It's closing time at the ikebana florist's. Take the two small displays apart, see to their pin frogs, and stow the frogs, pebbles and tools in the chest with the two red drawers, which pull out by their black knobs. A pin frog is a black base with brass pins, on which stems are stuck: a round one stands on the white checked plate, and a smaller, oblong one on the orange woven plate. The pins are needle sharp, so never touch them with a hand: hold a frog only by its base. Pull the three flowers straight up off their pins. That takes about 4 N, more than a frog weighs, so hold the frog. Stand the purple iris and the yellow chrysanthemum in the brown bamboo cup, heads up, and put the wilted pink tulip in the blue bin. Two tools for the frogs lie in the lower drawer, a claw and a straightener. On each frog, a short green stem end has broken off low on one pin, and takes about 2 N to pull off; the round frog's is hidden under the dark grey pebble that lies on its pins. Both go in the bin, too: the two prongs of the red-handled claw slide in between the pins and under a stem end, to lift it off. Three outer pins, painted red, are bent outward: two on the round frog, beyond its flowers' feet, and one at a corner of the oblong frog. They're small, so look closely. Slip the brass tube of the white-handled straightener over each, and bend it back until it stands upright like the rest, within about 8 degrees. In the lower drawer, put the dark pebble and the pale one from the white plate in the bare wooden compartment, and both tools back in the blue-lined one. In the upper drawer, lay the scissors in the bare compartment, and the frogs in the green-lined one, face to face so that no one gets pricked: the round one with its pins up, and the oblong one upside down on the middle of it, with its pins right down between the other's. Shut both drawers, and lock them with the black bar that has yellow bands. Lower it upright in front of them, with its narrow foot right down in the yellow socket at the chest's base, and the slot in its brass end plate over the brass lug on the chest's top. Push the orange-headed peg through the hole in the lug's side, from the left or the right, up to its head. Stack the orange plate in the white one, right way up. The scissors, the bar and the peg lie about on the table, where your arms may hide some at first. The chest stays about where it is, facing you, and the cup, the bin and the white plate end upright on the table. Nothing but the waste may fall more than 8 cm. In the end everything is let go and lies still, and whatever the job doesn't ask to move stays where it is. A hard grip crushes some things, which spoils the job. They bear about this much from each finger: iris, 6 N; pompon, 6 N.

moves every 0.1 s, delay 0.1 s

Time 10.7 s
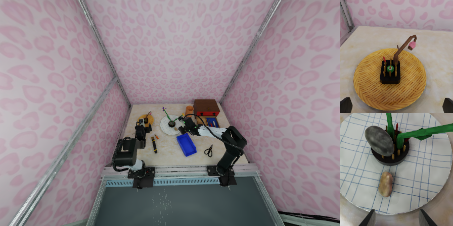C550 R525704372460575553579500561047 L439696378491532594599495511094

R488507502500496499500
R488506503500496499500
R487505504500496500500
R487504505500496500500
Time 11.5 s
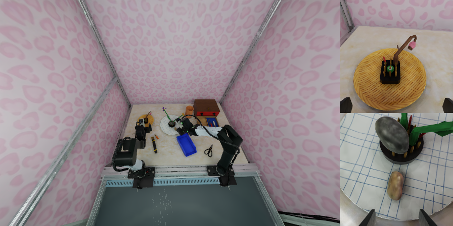C550 R521708371459577549577501564047 L439696378491532594599495511094

R494499506
R494499506
R495499505
R497499503
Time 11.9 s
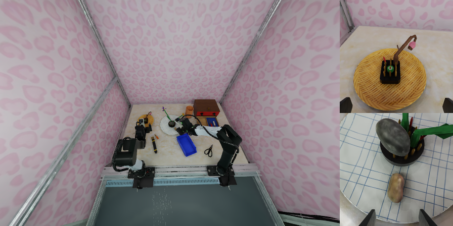C550 R521708371459577549577500564047 L439696378491532594599495511094

R498499502
hold
hold
hold
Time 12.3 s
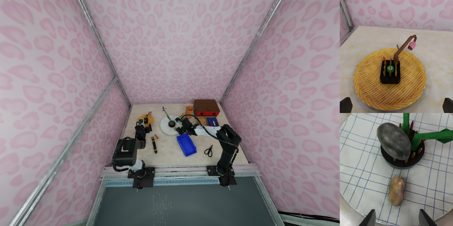C550 R520708372458576549576500565047 L439696378491532594599495511094

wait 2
R496507506500503501500
R492512511501506502500
R492513512501506502500
R494513510500506501500
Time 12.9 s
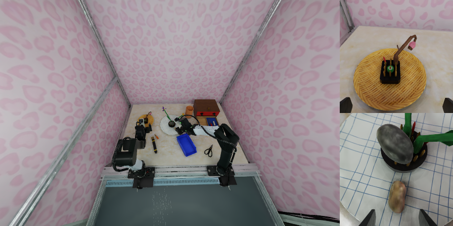C550 R518710373458576549576500565047 L439696378491532594599495511094

R496508510501505501500
R496506510501505501500
R497507508501505500500
R499507507500504500500
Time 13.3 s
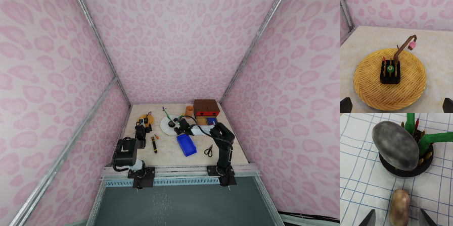C550 R516714375458576550578501563047 L439696378491532594599495511094

R501507507500504499500
R502507507500504499500
R503507507500504499500
R504506506500504499500
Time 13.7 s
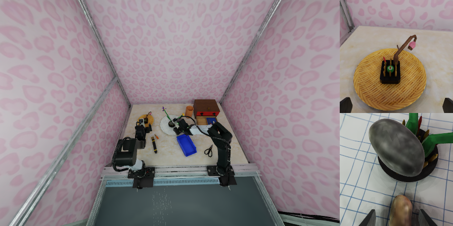C550 R514717377459577550578501562047 L439696378491532594599495511094

R505504505500503500500
R505501505501503500500
R505500504501503500500
R505501503500503500500
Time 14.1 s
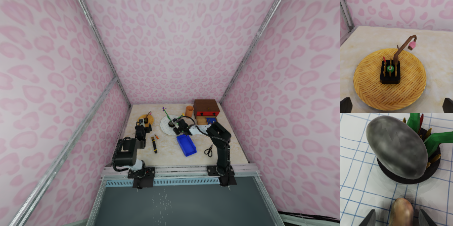C550 R514718377459576550578501562047 L439696378491532594599495511094

R506501503500503499500
R505502502500503499500
R505502501500503499471
R504501501500502499471
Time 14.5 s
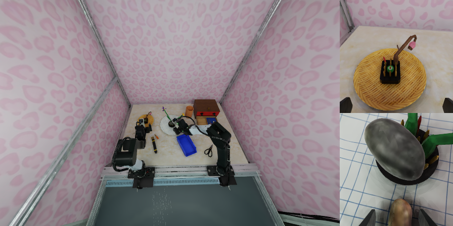C550 R514717377460576551579501562040 L439696378491532594599495511094

R503502500500501499484
R502502499499500500495
R502502499499500500495
R501501499499500500495
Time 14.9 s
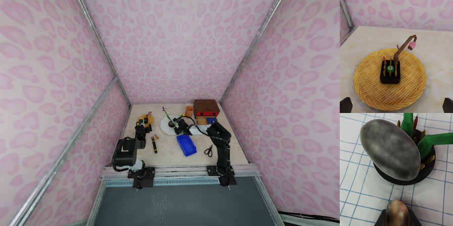C550 R515717378461576552580500560023 L439696378491532594599495511094

R501502499499500500505
R501502499
R501502499
R501502498
R500501498
R500501498
R500501498
R500501498
R501501498
R501501499
R501501499
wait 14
R502497497499500498500 L508503496496498501500
R503493495498500497500 L515505492492496501500
R510483497499501498500 L527498491492497501500
R516474500500502499500 L530487493495497502500
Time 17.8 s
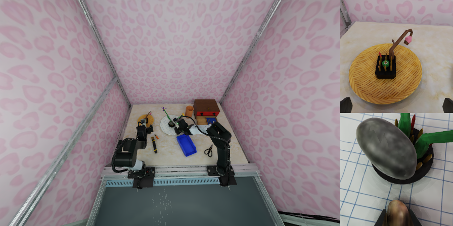C550 R516717378461577551580501560023 L444698377492537593599497510094

R517468505502503501500 L527482497498497502500
R521461512505505504500 L527480499499498501500
R524458516507506505500 L528481500499498501500
R528457517508506506500 L532479500500499500500
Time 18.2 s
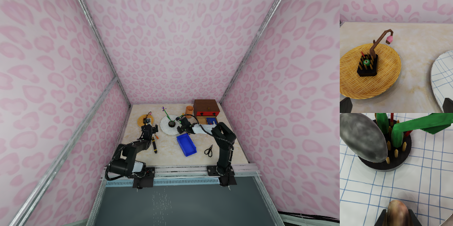C550 R523713378465579550583500556023 L456693375495539592600498507094

R518464514507504505500 L520482501
R518466514508504505500 L520484502501499500500
R521467515509504505500 L525485502501500500500
R528466516509505505500 L536482503501502500500
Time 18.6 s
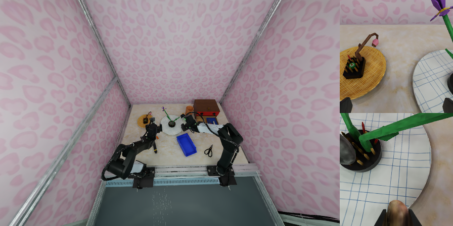C550 R533707380467577554587501550023 L466690375497539592600499503094

R521466517510504505500 L528485504
R520466518511504505500 L525492505500501500500
R521468518511504505500 L528497504499502500500
R527468520512505505500 L537496505499504499500
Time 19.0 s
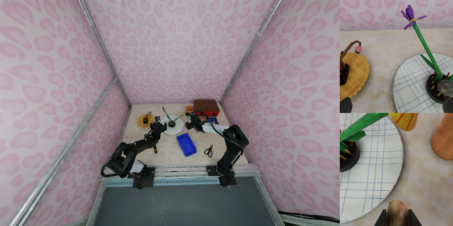C550 R543704383471576558590501544023 L477686376503538592600499497094

R521467522513504505500 L531493505500503499500
R521466523514504505500 L530496507501503498500
R523467523515504505500 L532501508501504499500
R531468525516505505500 L540505509501507498500
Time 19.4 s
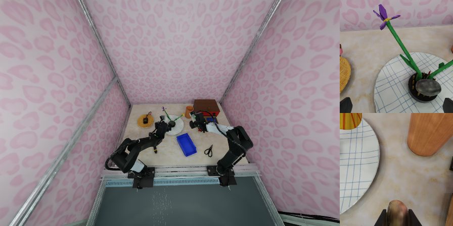C550 R554703386474574562593502537023 L488687377510540591600498490094

R522469523515504504500 L531498509503505497500
R521470524515504504500 L525502511503504497500
R523472524516504504500 L523509512503505497500
R531475525516505503500 L526519513501507498500
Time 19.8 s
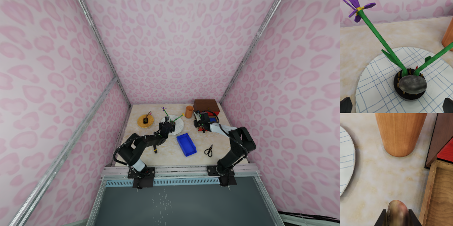C550 R564702389478571567595502530023 L496693378514542590599499485094

R524474523515504503500 L521513510501506498500
R520473524516503502500 L517513511501505498500
R519476524516503502500 L513515513502504499500
R524481523515504501500 L511526514500504500500
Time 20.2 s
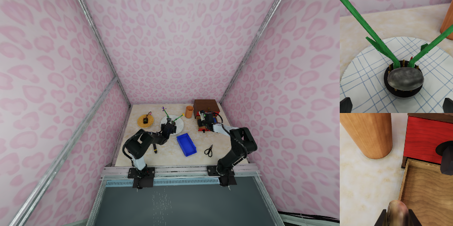C550 R575703392482568571597502523023 L500702380517546587598500481094

R520481522514504501500 L508519510500504500500
R514490523512503501500 L507503509502502499500
R510499524511502500500 L506488510505501497500
R507500521510501500500 L506487510505501497500
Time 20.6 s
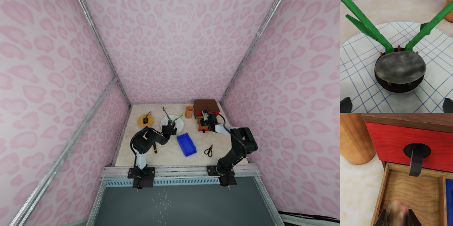C550 R582704395486565575598501517023 L502711380519550585597501477094

R503500519509500500500 L504489508504501498500
R498495520510499500500 L504491508503500498500
R496495521510498500500 L503493506
R496496520509499500500 L501496504
